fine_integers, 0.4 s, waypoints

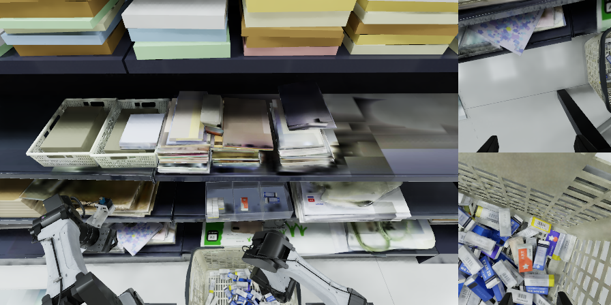R 172 -119 -250, 41 8 -91, 34 -94 7, 36. L 192 430 125, 21 -5 -98, -18 -98 1, 63. Camera -83 35 882, 65 0 -76, 0 -100 0
17194,-11948,-24991,-30147,-5464,-6637,3634,19174,42953,12504,30805,-2827,3273,6273

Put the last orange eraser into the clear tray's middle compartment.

15174,-11332,-34189,-29071,-5778,-4302,3746,19156,42962,12498,30825,-2822,3275,6140
